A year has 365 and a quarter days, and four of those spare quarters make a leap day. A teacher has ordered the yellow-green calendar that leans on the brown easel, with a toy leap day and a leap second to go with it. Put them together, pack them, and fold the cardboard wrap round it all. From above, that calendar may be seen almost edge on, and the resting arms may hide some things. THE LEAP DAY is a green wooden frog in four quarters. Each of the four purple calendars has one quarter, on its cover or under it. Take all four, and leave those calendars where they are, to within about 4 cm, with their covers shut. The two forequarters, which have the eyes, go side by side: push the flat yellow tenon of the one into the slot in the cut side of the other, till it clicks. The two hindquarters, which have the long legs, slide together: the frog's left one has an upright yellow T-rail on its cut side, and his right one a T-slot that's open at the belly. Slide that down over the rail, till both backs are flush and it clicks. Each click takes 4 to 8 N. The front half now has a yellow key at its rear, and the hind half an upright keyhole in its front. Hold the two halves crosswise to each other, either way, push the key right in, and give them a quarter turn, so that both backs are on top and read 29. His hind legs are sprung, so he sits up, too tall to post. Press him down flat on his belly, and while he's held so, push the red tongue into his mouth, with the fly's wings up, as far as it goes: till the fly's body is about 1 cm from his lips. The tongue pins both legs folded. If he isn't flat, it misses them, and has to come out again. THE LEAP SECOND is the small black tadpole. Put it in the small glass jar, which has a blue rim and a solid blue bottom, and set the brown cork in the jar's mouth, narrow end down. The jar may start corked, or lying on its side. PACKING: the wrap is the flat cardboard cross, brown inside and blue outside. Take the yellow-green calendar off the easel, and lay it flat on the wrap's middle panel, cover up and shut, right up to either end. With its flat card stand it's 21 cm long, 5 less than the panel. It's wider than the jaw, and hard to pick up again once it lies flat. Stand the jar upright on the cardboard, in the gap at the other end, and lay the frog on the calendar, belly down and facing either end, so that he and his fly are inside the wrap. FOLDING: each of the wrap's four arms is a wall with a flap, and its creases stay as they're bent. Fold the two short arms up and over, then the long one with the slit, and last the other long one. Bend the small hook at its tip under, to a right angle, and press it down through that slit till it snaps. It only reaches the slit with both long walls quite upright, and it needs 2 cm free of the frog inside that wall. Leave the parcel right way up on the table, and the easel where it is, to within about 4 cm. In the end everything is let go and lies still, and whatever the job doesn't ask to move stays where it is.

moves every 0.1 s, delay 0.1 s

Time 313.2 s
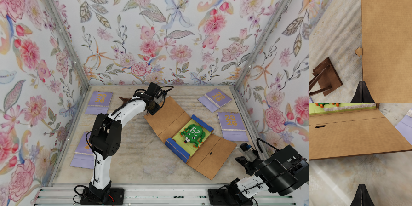C551 R610716327455573551577504563000 L496693398511585552566532432000

R498497518507499498500 L498491545512500504500
R493496521506499499500 L499495552512499505500
R493494517506501500500 L500491545512499502500
R495492517506502500500 L502493540512499501500
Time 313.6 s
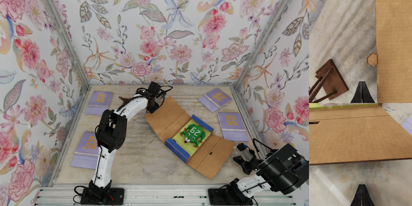C551 R609719329455574550575501566000 L493700406503586550564537432000

R497489518506503500500 L506491538513500499500
R496487520507502499500 L510491541515501498500
R497486518507502499500 L511491540515501498500
R498486516507502500500 L511488540515500497500
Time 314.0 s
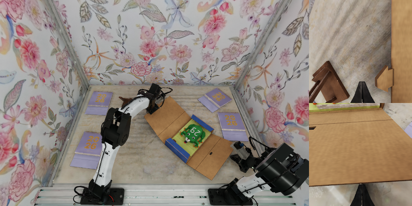C551 R607720332455574550576501565000 L492707408498587549562540432000

R499486514507502500500 L512480540516500495500
R497489514506502500500 L512473537517500494500
R495490514505501500500 L512469533516500493500
R495491515504501501500 L512469532516500493500
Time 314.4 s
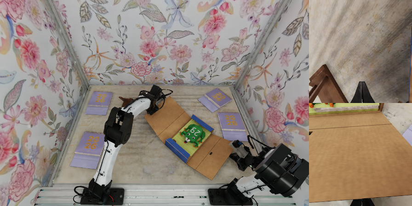C551 R605720334456574551576501565000 L492712411495587548560541432000

R497491515504501500500 L512469531515501493500
R497492514504502500500 L512469531515501493500
R496494512503502500500 L512469531515501493500
R498493510503502500500 L512469531515500493500
